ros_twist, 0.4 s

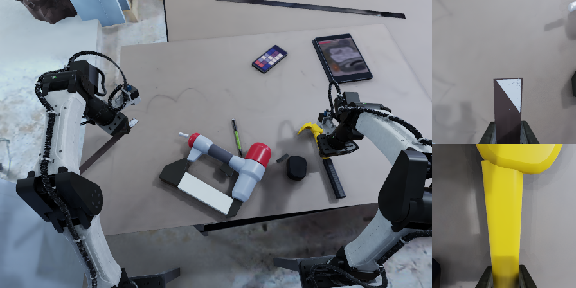R 351 -361 38, -2 0 -100, 4 -100 -1, 23. L 461 290 144, 8 -21 -97, -70 -71 10, 21. Camera 80 26 791, 42 -2 -91, -10 -100 -2

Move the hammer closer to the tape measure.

right_twist: {linear: {x: 0.000, y: 0.000, z: -0.005}, angular: {x: 0.01, y: 0.00, z: 0.00}}
right_gripper: {position: 0.056}
left_twist: {linear: {x: 0.000, y: 0.000, z: 0.000}, angular: {x: 0.00, y: 0.00, z: 0.00}}
left_gripper: {position: 0.000}
